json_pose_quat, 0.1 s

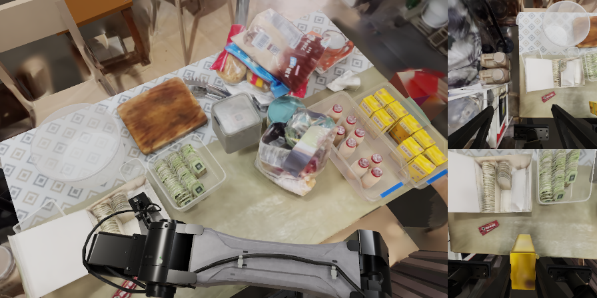R 208 -10 189, 27 1 -96, 5 -100 1, 30. L 280 291 306, 47 1 -88, 1 -100 -1, 92. Camera 76 -56 828, 38 -21 -90, -48 -88 0
{"right": {"position": [0.208, -0.010, 0.189], "rotation": [0.000, 0.990, 0.027, 0.139], "gripper": 0.030}, "left": {"position": [0.280, 0.291, 0.306], "rotation": [0.004, -0.971, -0.003, -0.241], "gripper": 0.092}}

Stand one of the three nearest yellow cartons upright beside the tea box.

{"right": {"position": [0.218, 0.031, 0.195], "rotation": [-0.033, 0.982, -0.002, 0.185], "gripper": 0.019}}
